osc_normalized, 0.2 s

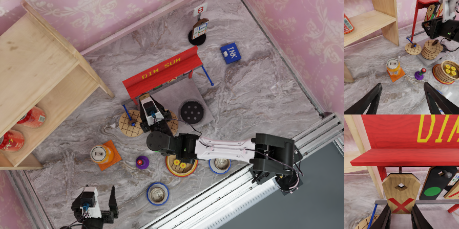R 414 3 207, 98 -7 -21, -8 -100 0, 33. L 239 260 240, 73 -46 -51, -53 -85 0, 76. Camera 186 39 1144, 15 -9 -98, -51 -86 0

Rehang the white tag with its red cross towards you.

[0.029, 0.003, 0.003, 0.001, -0.001, -0.004, 0.55, 0.000, 0.000, 0.000, 0.000, 0.000, 0.000, -0.64]
